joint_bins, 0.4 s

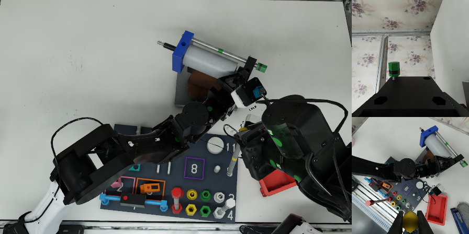R joints 45 70 105 -89 4 11, 170 -148 371, 49 38 -79, 55 -83 -6, 17. L joints -55 131 74 56 -11 90, 374 -188 155, 71 -70 0, 1 1 -100, 79. Camera -23 -23 990, 34 0 -94, 1 -100 1

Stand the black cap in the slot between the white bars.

210 112 93 140 177 179 0 128 128 128 128 128 128 107
